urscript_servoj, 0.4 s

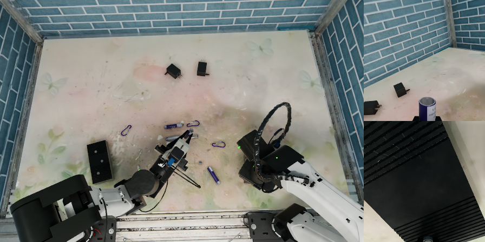R joints 30 69 35 -56 1 65, 143 -224 40, 0 0 -100, -57 -82 0, 7. L joints -62 102 23 82 -24 14, 252 -25 166, 79 -61 6, -59 -78 -21, 12. Camera 52 -13 828, 35 0 -94, -3 -100 -2
servoj([0.5173, 1.1995, 0.6185, -0.9807, 0.0099, 1.1309]) # right
rq_move(235) # right
servoj([-1.0818, 1.7785, 0.4060, 1.4372, -0.4260, 0.2413]) # left
rq_move(223) # left

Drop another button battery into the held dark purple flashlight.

servoj([0.5200, 1.1950, 0.6929, -1.0704, 0.0007, 1.1356]) # right
rq_move(255) # right
rq_move(255) # left
